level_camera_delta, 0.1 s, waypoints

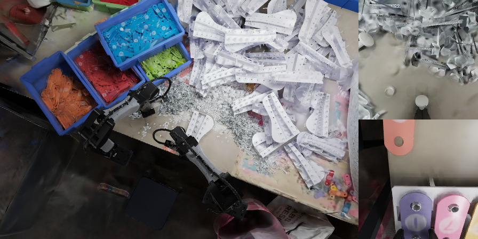R 48 1361 86, 4 100 -5, 33 3 94, 23. L -148 1391 307, 12 99 4, 38 -1 -93, 1. Camera 1408, 0 98 18, 100 0 0

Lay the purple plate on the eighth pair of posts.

R500500500500500500513 L500500500499500500517
